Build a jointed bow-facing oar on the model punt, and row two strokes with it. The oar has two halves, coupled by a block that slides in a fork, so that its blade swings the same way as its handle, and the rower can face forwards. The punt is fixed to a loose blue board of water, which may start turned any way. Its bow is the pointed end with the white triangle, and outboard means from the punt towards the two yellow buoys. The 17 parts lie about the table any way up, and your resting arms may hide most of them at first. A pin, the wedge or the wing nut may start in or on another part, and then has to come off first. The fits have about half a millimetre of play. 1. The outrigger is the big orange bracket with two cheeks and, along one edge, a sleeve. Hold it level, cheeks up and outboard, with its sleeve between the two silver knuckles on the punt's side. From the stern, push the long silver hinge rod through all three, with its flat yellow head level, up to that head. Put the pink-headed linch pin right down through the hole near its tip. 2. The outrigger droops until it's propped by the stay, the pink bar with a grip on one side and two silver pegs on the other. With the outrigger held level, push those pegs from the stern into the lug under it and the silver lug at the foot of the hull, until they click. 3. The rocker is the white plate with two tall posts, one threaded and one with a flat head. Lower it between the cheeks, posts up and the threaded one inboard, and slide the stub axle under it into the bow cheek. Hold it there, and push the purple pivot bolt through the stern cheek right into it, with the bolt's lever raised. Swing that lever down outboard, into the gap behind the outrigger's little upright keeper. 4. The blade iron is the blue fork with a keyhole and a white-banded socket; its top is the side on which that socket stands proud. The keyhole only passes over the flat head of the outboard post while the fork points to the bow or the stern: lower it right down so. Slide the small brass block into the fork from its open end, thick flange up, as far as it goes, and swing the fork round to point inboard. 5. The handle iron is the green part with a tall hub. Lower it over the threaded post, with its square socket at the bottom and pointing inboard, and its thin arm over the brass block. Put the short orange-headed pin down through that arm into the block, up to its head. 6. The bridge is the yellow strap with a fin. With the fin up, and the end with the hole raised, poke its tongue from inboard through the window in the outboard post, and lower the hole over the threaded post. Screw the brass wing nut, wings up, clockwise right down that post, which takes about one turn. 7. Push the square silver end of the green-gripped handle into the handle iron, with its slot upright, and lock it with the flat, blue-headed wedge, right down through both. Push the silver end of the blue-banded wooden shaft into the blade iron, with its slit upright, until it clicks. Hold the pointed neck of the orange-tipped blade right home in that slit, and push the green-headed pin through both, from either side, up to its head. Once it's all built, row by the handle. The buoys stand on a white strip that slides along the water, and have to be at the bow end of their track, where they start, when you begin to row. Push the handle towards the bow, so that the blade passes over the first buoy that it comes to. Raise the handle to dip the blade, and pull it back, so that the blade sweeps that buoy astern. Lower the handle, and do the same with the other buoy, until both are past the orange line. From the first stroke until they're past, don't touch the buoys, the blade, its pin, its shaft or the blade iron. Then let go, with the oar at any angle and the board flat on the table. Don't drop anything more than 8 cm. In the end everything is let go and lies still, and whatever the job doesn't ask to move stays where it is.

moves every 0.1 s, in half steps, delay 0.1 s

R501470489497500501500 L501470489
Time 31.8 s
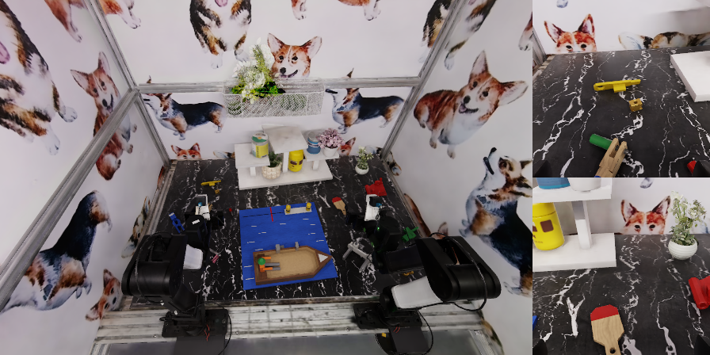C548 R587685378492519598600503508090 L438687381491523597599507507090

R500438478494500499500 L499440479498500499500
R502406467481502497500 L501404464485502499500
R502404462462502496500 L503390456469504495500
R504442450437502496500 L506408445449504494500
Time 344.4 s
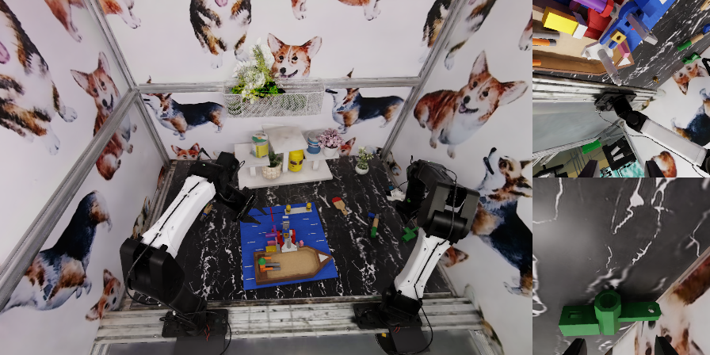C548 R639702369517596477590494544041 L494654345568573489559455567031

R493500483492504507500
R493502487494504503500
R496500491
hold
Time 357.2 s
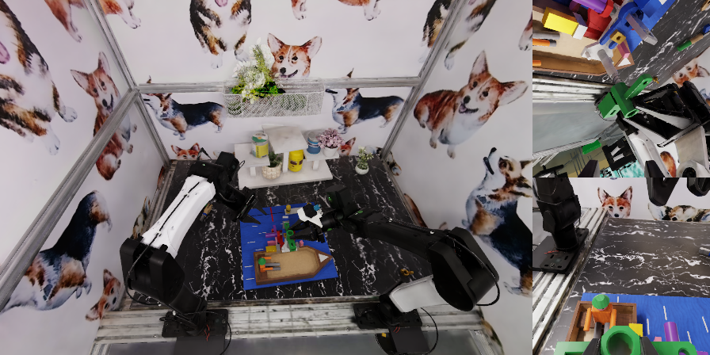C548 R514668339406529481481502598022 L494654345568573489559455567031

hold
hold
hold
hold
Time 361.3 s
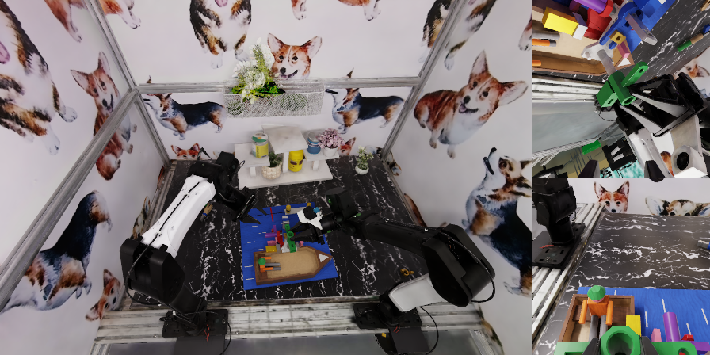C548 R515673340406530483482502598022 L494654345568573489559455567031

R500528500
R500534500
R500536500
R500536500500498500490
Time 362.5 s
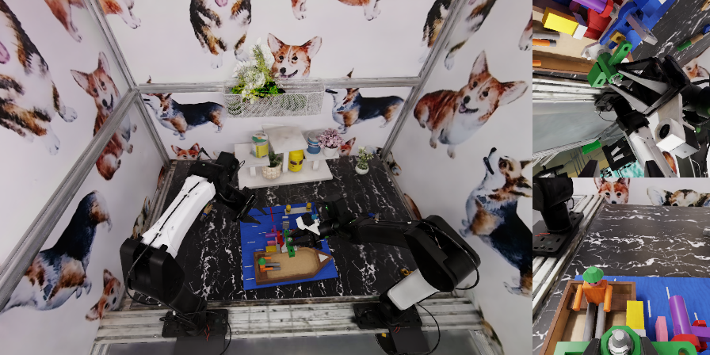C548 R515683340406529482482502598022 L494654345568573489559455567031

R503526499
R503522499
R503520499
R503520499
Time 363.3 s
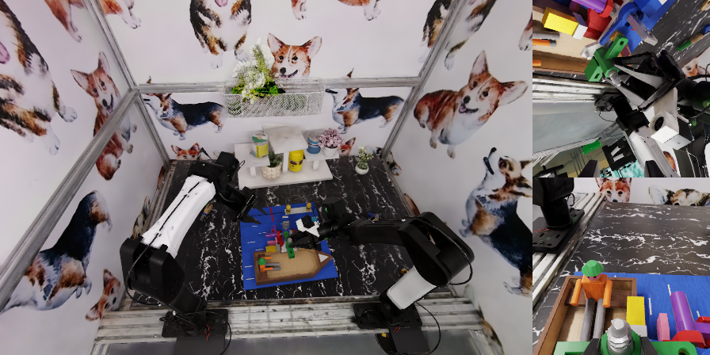C548 R515685340406528481481501598022 L494654345568573489559455567031

R503506499
R503506499
R503506499
R503506499
R503506499
R503506499
R503504499
R503504499
R501504498
R501504498
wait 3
R501502498499500497514 L484514521503502508500
R501502498499500497510 L469528542506502514500
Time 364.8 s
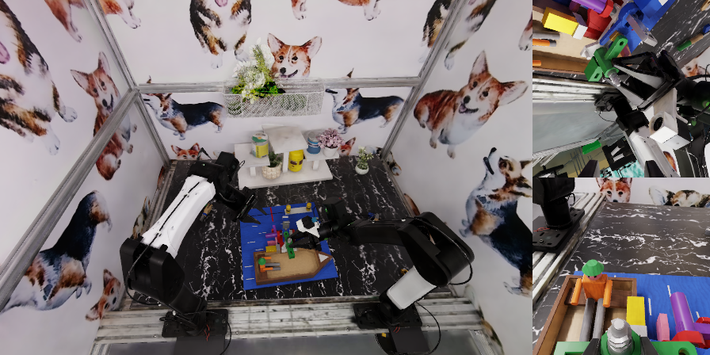C548 R515685339406528481481500598022 L494654345568573489559455566031

R501502498499500497509 L469530542506502514500
R509500505 L461538545504504518500
R518496505 L457540547505508521500
R523494508 L452540556507508522500
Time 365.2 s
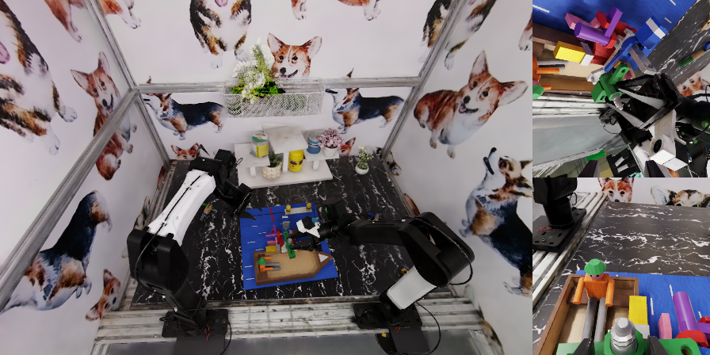C548 R516686339406529481480500598032 L489659353562578491563457565031

R528492508 L449548559507508526500
R527488505 L446552555507510526500
R519470503507494508500 L448548552505510525500
R524452506513500514500 L448552552502510526500
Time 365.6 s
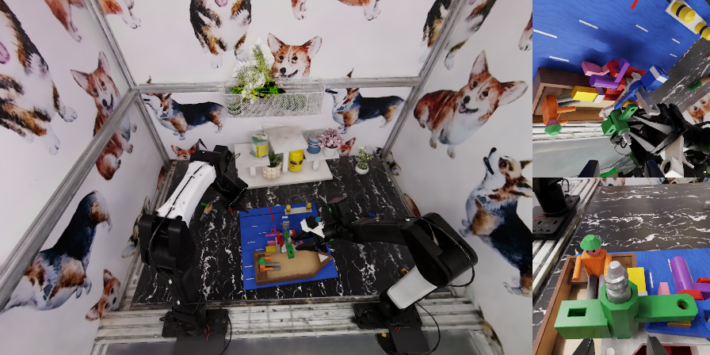C548 R522690340408535483486509599032 L482666364554584493569461561031

R534438509516506517500 L448556552501512528500
R539436507515510519500 L450556548500512525500
R544434507517514520500 L448560547499512527500
R546434506516516522500 L446562546499514527500
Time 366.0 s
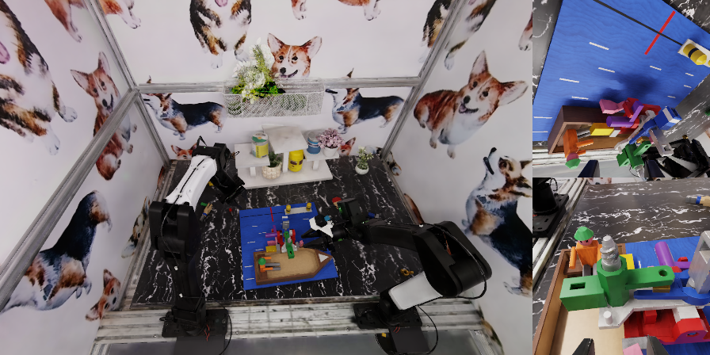C548 R530688342406535494496507600032 L475674373544590492575468558031

R545432508514516521500 L450560544498514526500
R546428511516516522500 L451564542498514526500
R548426512516514522500 L449568541495514527500
R547430504514512521500 L453566538496514525500
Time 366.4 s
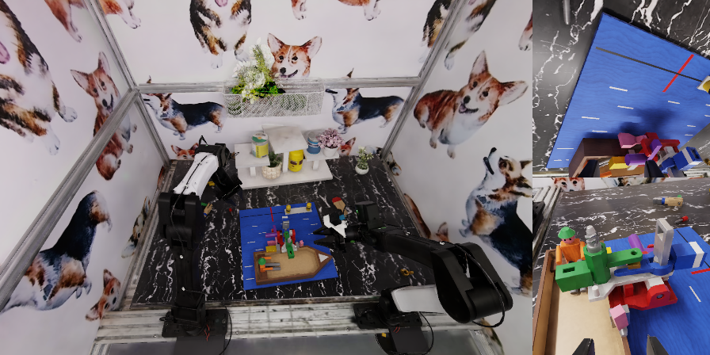C548 R540684345406532511513505599032 L469683381533594491582477553031

R526440498513502518500 L451568542493514526500
R503450490514494516500 L451568538491514525500
R489458490513488514500 L452562536492514523500
R489458492513488514500 L461548518492512519500
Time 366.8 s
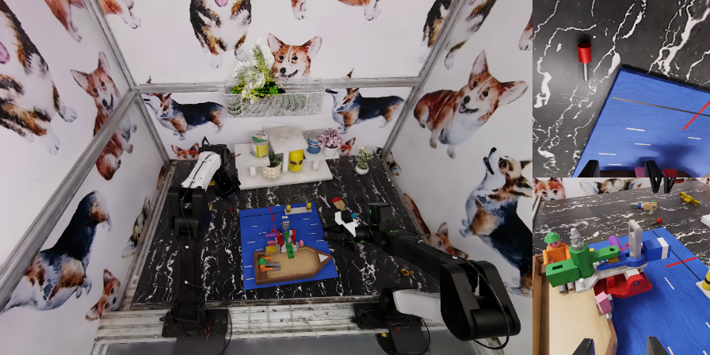C548 R545682345407531518521506598032 L463693390523597489587485548031

R488452496516488513500 L465538511491510518500
R488452496518488514500 L470532509490510515500
R490456497516488513500 L472532510491508513500
R491464500513490509500 L474534502489506512500
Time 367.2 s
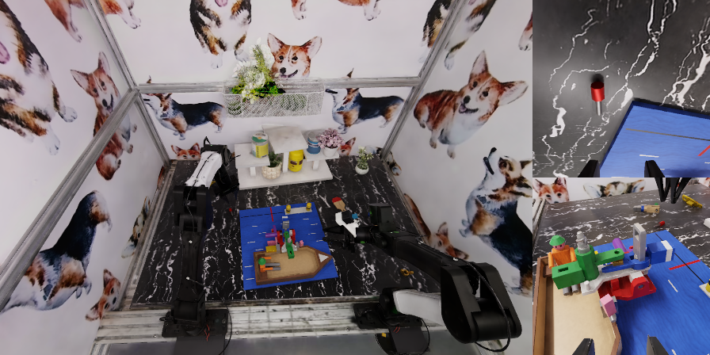C548 R545679345405527516518504598032 L460697394517598488589490544031

R494474503510492507500 L475532496487506511500
R496484503507496504500 L479526498490506511500
R497494501 L481524497490504511500
L480524494490504511500
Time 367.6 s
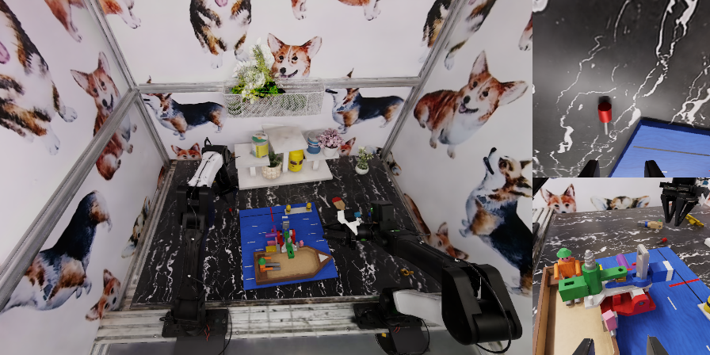C548 R544676345404523514515501599032 L458701396514598486591493542031

L479524496488504510500
L483522493489502508500
L485520490490502506500
L486516484490502506500
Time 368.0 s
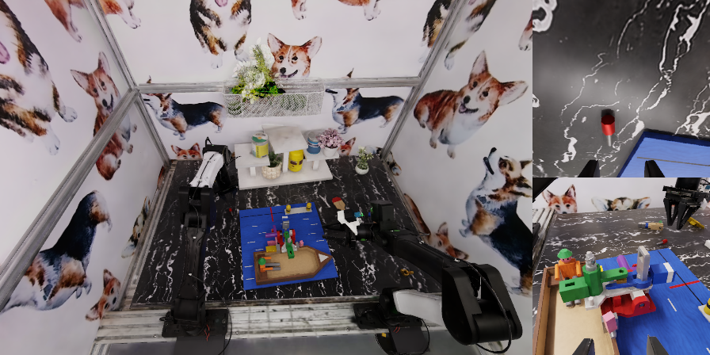C548 R544676345404523514514500599032 L457702397512598485591495541031

L488514485490502506500
L488514485491500504500
L490512485491500504500
L491512486491500504500
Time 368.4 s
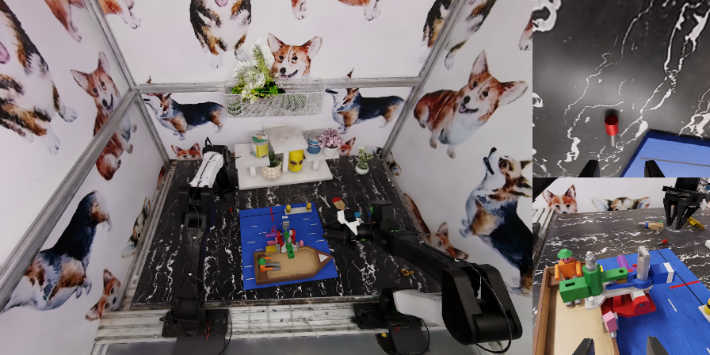C548 R544676345404523514514500599032 L457702397511598485591496540031

L493512487492500503500
L497510492
L499504497
hold
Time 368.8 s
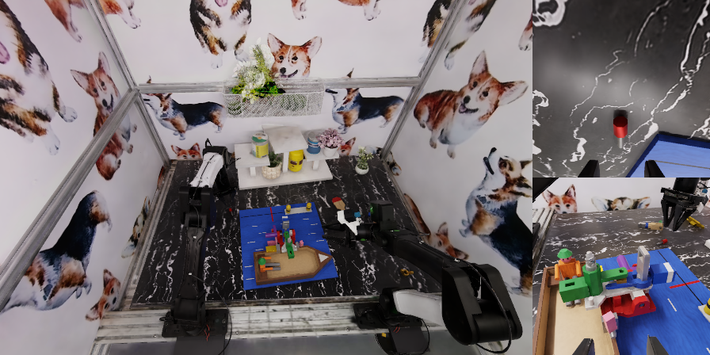C548 R544676345404523514515500599032 L456704396510598481592499540031

hold
L503518495497500501500
L505532491496502500500
L505536494
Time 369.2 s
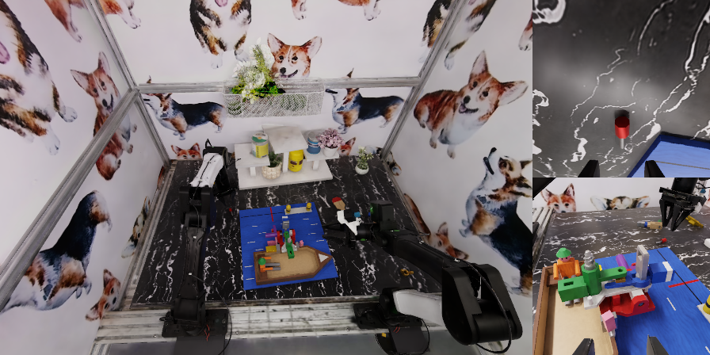C548 R544676345404524515515500599032 L456706394509597478592501540031

L509530505503502499500
L511524510
L511518513505502498500
L512514511
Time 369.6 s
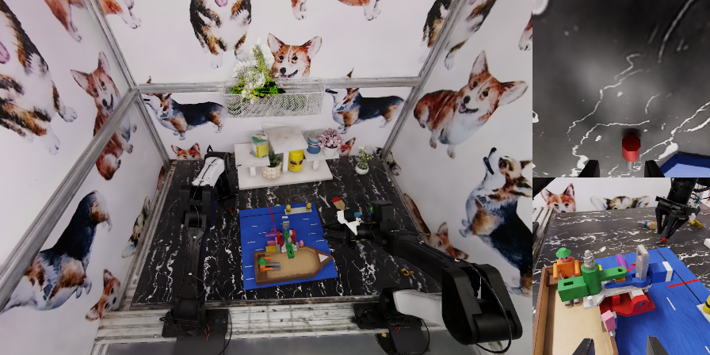C548 R544676345404524515515500599032 L455711392509596475592502540031

L512510511507502499500
L513514509505502498500
L513518505
L514512507507502499500
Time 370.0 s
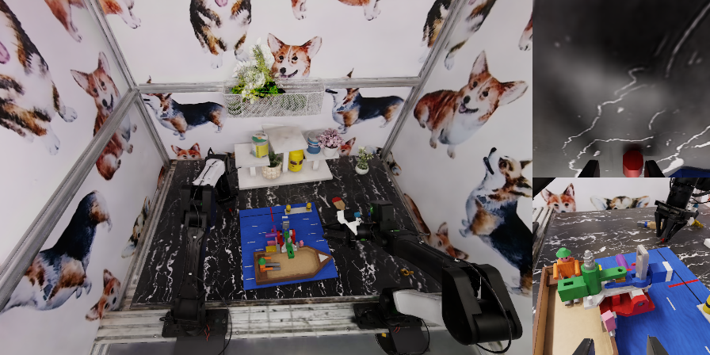C548 R544676345404524515515500599032 L455714392509596475592502540031

L514508507507502499500
L512500511507500499500
L511500510507500499500
L511500510507500499500
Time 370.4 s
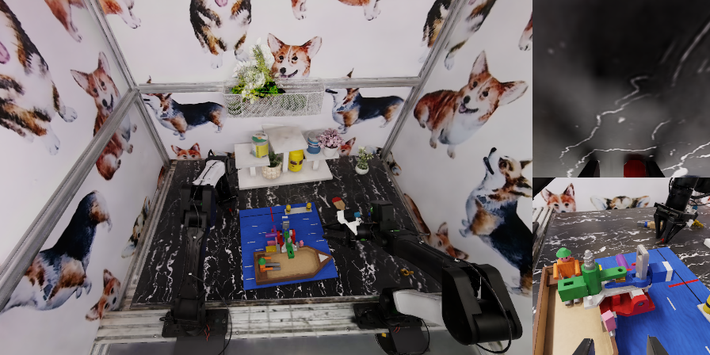C548 R544676345404524514515500599032 L455715392509596475592502540031

L511500510507500499500
L510500512507500499500
L510500512505500498500
L509500509
L509498509
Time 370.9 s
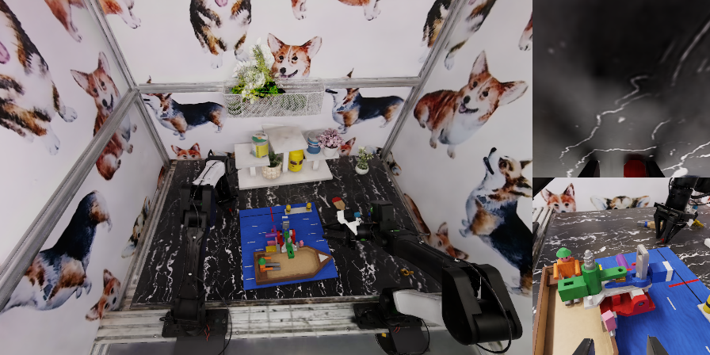C548 R544676345404524514515500599032 L455715392509597476592502540031

L510498507
L508500506
L508500506
L505500507
L505500507
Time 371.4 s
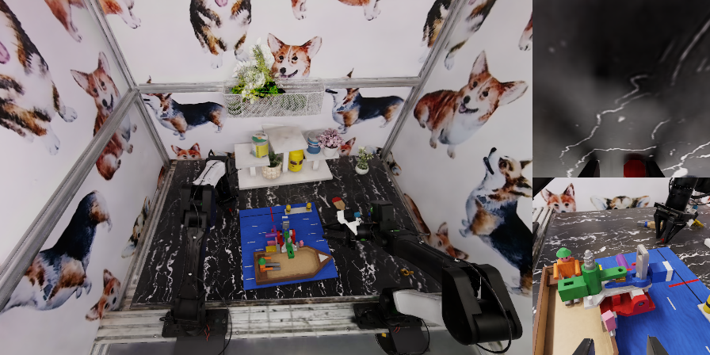C548 R544676345404524514515500599032 L455715392508597476592502540031

L506500505
L504498505
hold
hold
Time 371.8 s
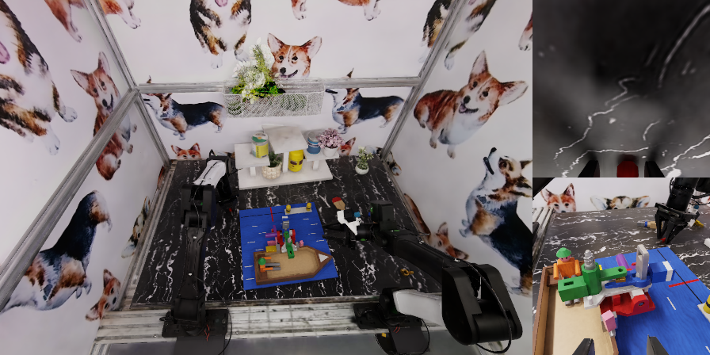C548 R544676345404524514515500599032 L456715393508597477592501540030

hold
hold
L496498495
L495498497
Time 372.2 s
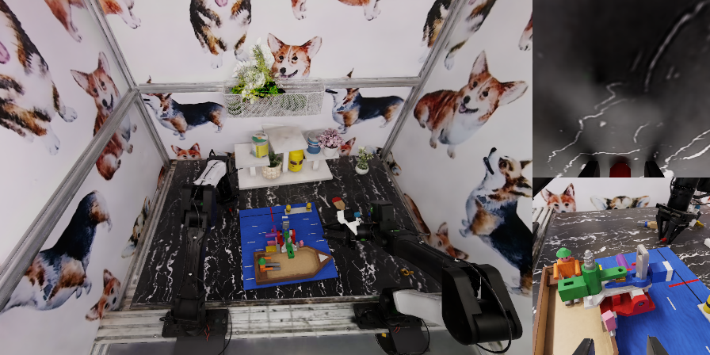C548 R544676345404524514515500599032 L457715393509597479592500540030

L495500497
L495500497
L495500497499500502470
L495500497499500502470
L496500495497500501489
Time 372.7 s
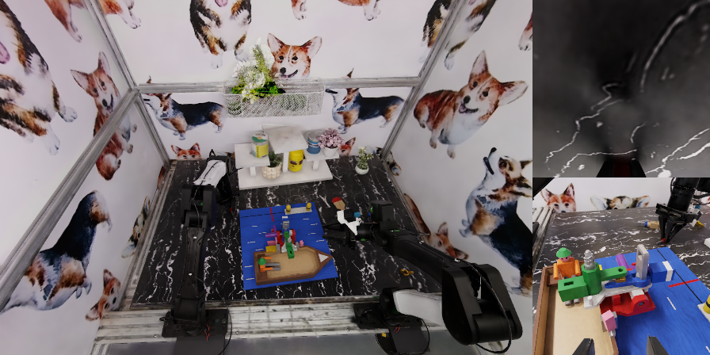C548 R544676345404524514515500599032 L457715394510597479592499540011

L497500494497500501490
L497500494497502501490
L498500495497502501490
L498500495
L498498495
L498500495
L498500495
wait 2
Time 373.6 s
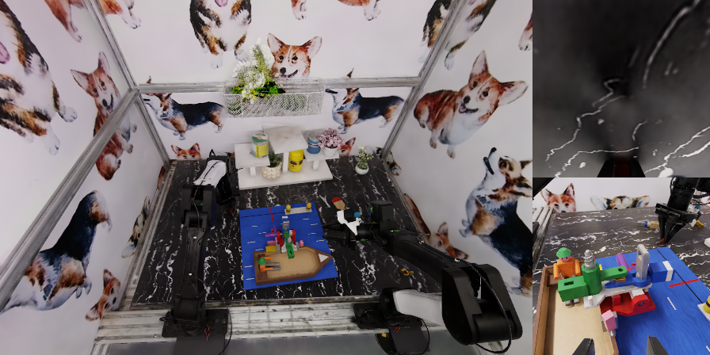C548 R544676345404524514515500599032 L457715393510597478592500539011

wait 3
L499482502
L500464500
L499440502
L501426498
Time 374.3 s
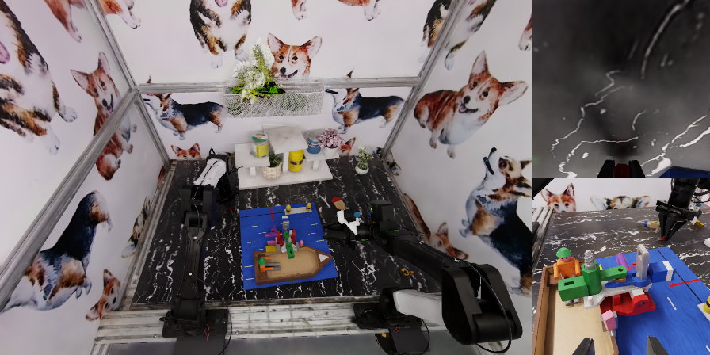C548 R544676345404524514515501599032 L457711394510597479592500539011

L500424496509500500490
L499430488517500498490
L497416476523500499490
L498378483539500495490
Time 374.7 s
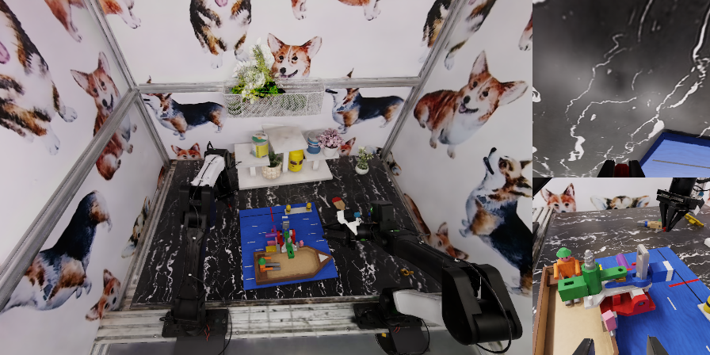C548 R544676345404524514515501599032 L457705390509597478592500539011

L500350500550506490490
L500346504550512486490
L503362508548520482490
L502380505544526480490
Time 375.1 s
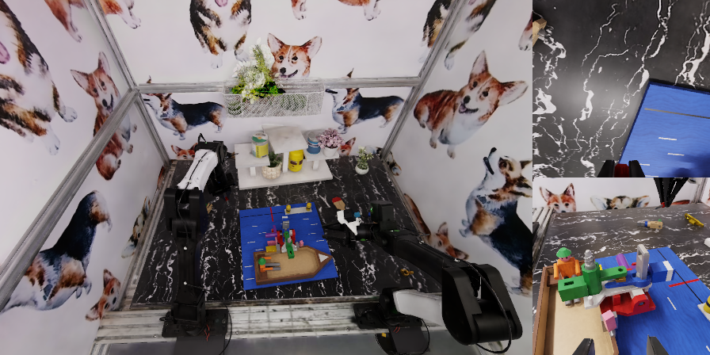C548 R544676345404524514515501599032 L457683389513599499594489533011

L500386500542530479490
L503382495543532478490
L510376489546534477490
L519372485546536477490
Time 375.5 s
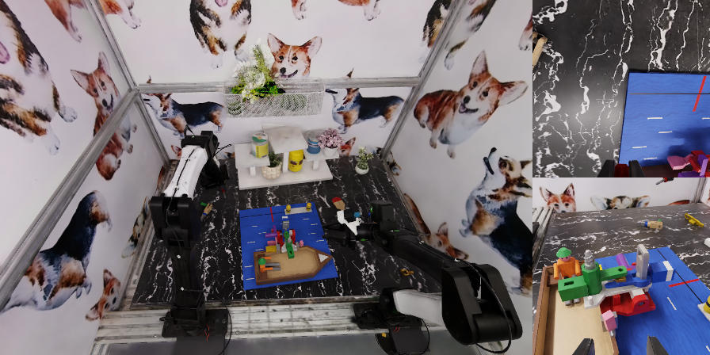C548 R544676345404524514515501599032 L456669388522597512596476517011

L542380488544540476490
L561388496543540473490
L578408493527540474490
L588424483512538472490
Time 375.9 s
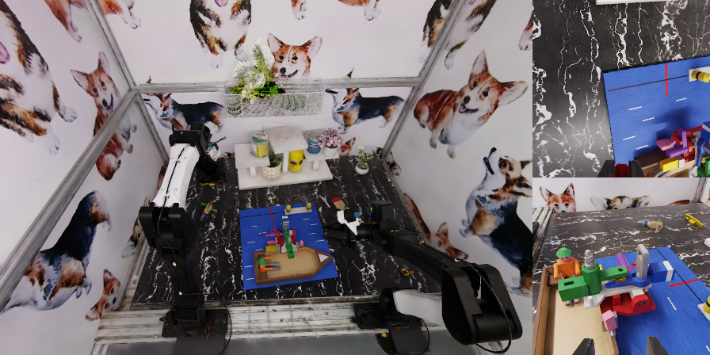C548 R544676345404524514515501599032 L461656387533592521594466497011

L597442465514538473490
L594476450517536473490
L565492457514526478490
L563464465535524476490
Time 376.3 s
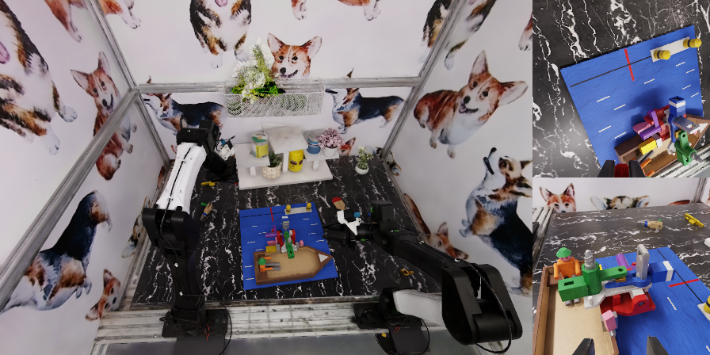C548 R544676345404524514515501599032 L473656378544589512589458483011

L572444475551526472490
L561450478544522476490
L572446479550526474490
L577452482552528471490
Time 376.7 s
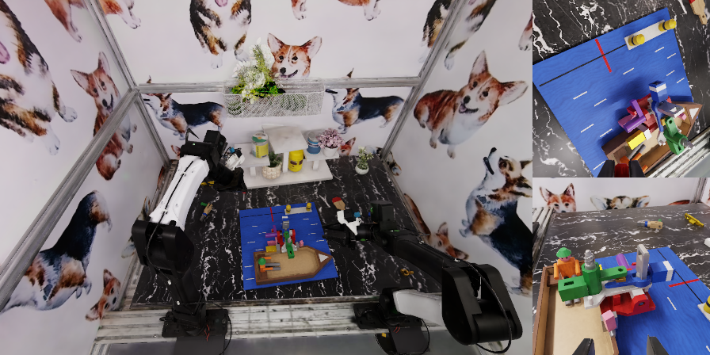C548 R544676345404524514515501599032 L481653373552583518583455468011

L561462482543522475490
L569452480548526473490
L575446478554528470490
L561452482545522474490
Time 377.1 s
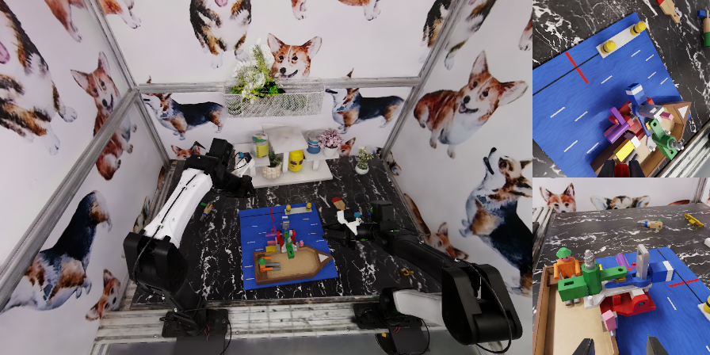C548 R544676345404524514515501599032 L489655366560577522576454454011

L569446475549526471490
L574444475552528469490
L559452479543522473490
L566448474547526470490
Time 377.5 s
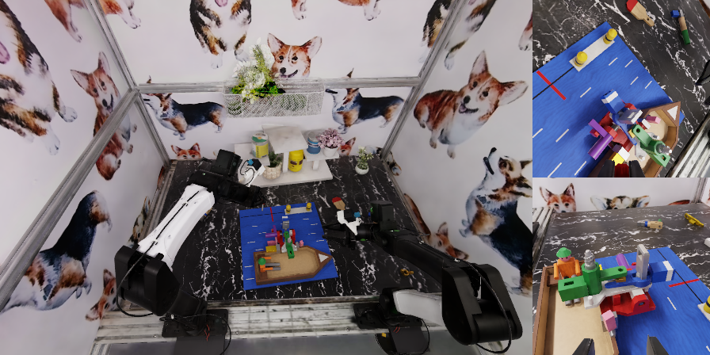C548 R544676345404524514515501599032 L498655359568570524566456440011

L573446473552528469490
L559452477545524474490
L564458473549526471490
L566464474553528467490
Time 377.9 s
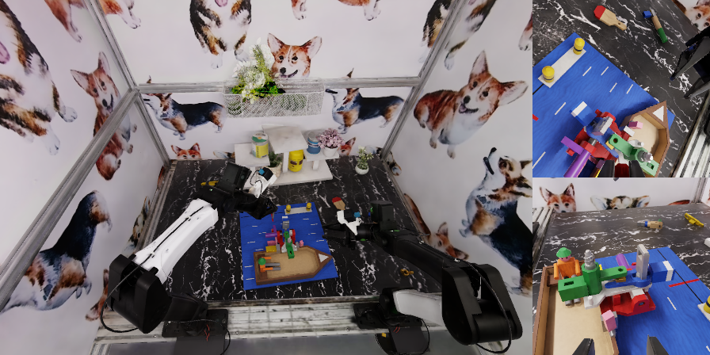C548 R544676345404524514515501599032 L507655355575562524556461427011

L560494471556532466490
L558502476562536464490
L541504495563534461490
L532500503566534460490
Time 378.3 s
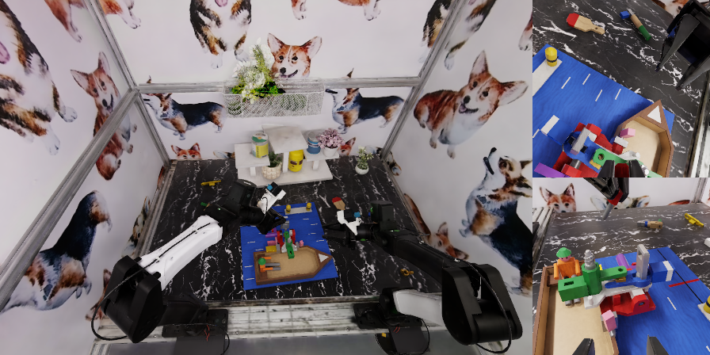C548 R544676345404524514515501599032 L513668348582553521543468416011

L526472507557528464490
L521470511553524467490
L517472511551524468490
L512476506542520472490
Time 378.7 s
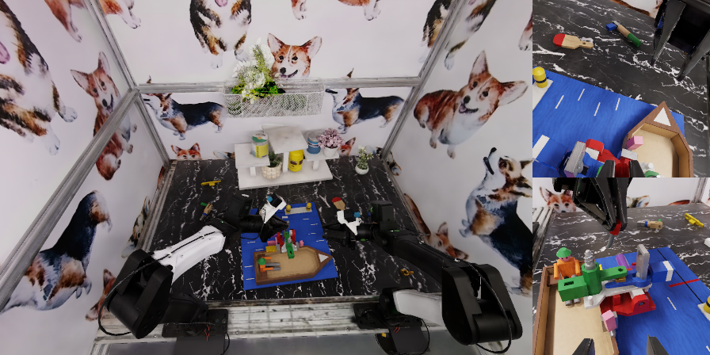C548 R544676345404524514515501599032 L515672349589541520531479407011

L510482503537520477490
L511474501537518477490
L509472500534516477490
L504478500531514480490
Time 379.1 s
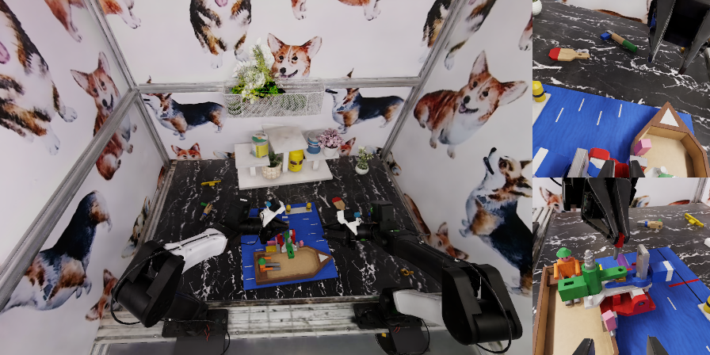C548 R544676345404524514515501599032 L516677349592536518524485404011

L504476500530514482490
L503474499527512483490
L504476497527512483490
L502478496526512484490
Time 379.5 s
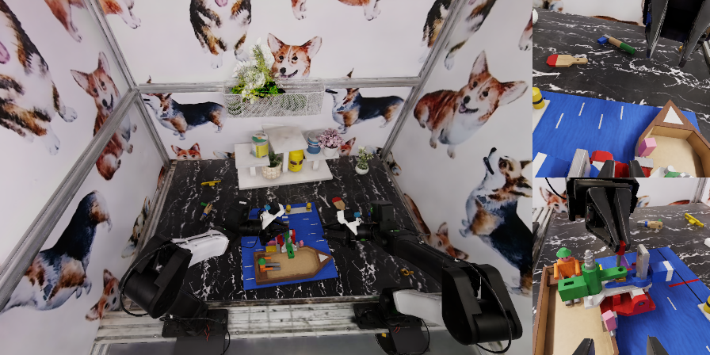C548 R544676345404524514515501599032 L516678349593532516521490403011

L502482496526512484490
L502484496524512483490
L500482496521510486490
L497482496517506489490
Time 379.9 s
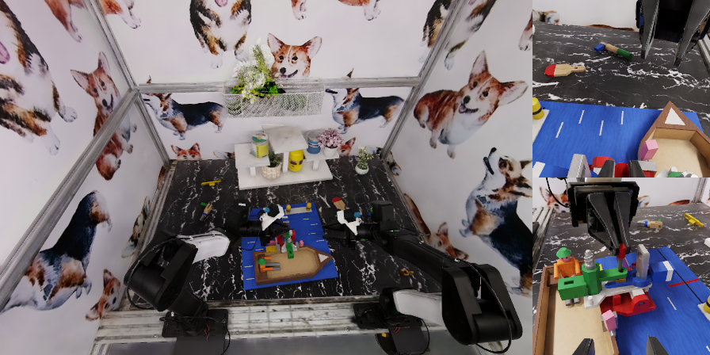C548 R544676345404524514515501599032 L517679349595527514516496401011

L495482497514504491490
L496478498514504491490
L499478497514504491490
L499476497512504490490
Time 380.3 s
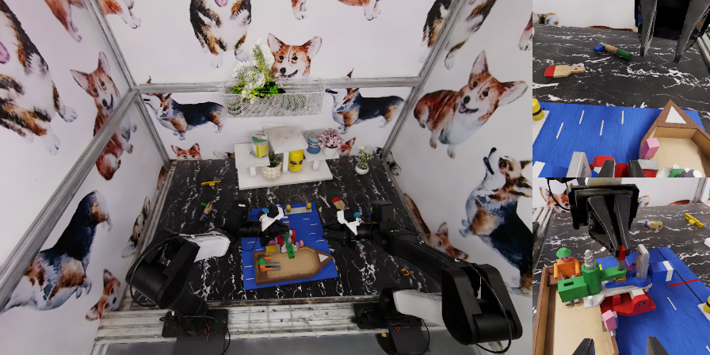C548 R544676345404524514515501599032 L516679349595527514516496401011

L499478497512504490490
L501478498511502492490
L501482498507502495490
L501488498
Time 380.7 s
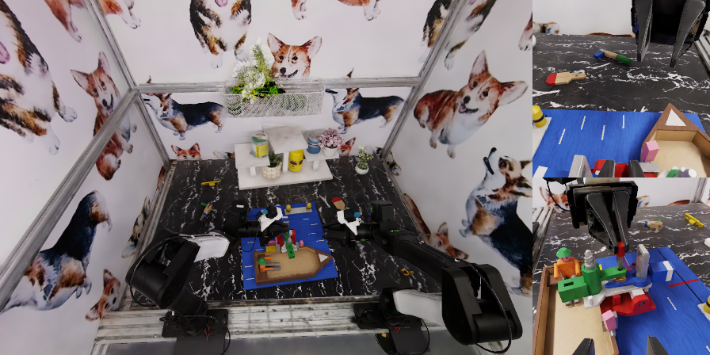C548 R544676345404524514515501599032 L516678349596524514515500401011

L500490500
L500492500
L500494500
L500494500
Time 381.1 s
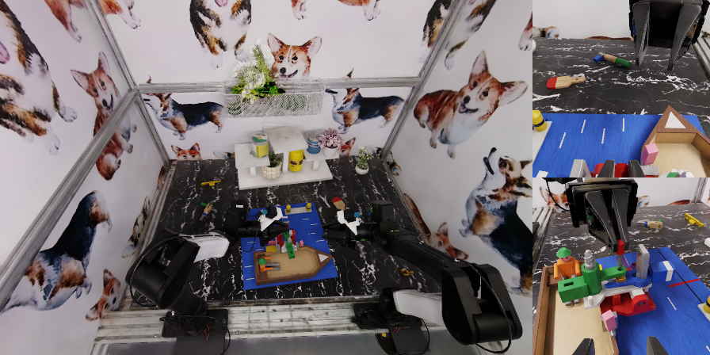C548 R544676345404524514515501599032 L516677349596523514514501401011

hold
hold
hold
hold
